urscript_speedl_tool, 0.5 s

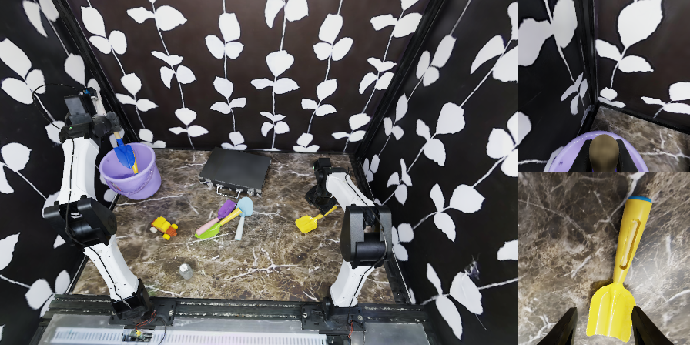R 248 795 486, 5 99 13, 65 7 -75, 51. L -531 529 681, -25 47 85, 95 -3 30, 21. Camera 875, 1 77 64, 100 -2 0

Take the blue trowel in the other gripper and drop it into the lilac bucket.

speedl(in_tool([0.004, 0.003, 0.006, -0.03, 0.01, 0.03]), a=5) # right
rq_move(117) # right
speedl(in_tool([-0.091, 0.001, 0.080, 0.00, -0.04, 0.00]), a=5) # left
rq_move(255) # left
